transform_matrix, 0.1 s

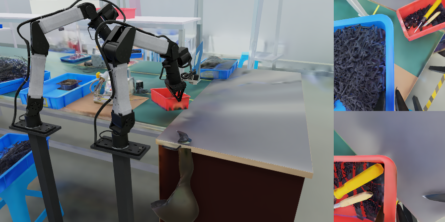R 299 -362 127, 24 -12 -96, -68 -73 -8, 12. L 339 -47 304, 41 -39 -83, -85 -49 -19, 11. Camera -773 -751 556, 85 35 -40, 38 -92 0
right matrix: 0.693 -0.679 0.242 0.299 -0.673 -0.730 -0.120 -0.362 0.258 -0.080 -0.963 0.127; gripper: 0.012
left matrix: 0.330 -0.851 0.407 0.339 -0.781 -0.489 -0.388 -0.047 0.529 -0.190 -0.827 0.304; gripper: 0.011

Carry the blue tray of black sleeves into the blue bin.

right matrix: 0.854 -0.405 0.328 0.329 -0.423 -0.906 -0.018 -0.297 0.304 -0.123 -0.945 0.160; gripper: 0.000
left matrix: 0.608 -0.562 0.561 0.357 -0.568 -0.801 -0.187 0.023 0.555 -0.205 -0.806 0.342; gripper: 0.000
